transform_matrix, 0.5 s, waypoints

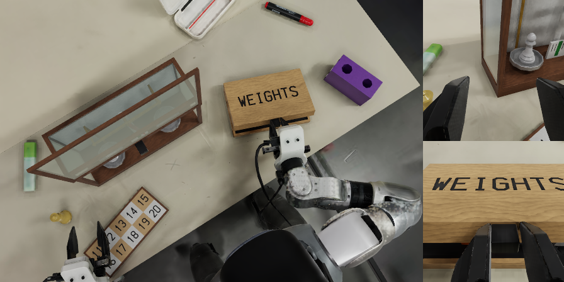R 238 -202 75, 85 -33 -41, -36 -93 0, 18. L 260 250 131, 91 -34 -21, -35 -94 1, 46. Camera 151 26 952, 15 -10 -98, -54 -84 0
right matrix: 0.385 -0.363 0.849 0.238 -0.151 -0.932 -0.330 -0.202 0.911 -0.001 -0.413 0.075; gripper: 0.018
left matrix: 0.203 -0.350 0.914 0.260 -0.066 -0.937 -0.344 0.250 0.977 0.010 -0.213 0.131; gripper: 0.046

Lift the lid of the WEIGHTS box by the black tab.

right matrix: 0.251 -0.374 0.893 0.272 -0.096 -0.927 -0.362 -0.224 0.963 0.005 -0.269 0.125; gripper: 0.012
left matrix: 0.204 -0.351 0.914 0.259 -0.067 -0.936 -0.345 0.250 0.977 0.009 -0.215 0.131
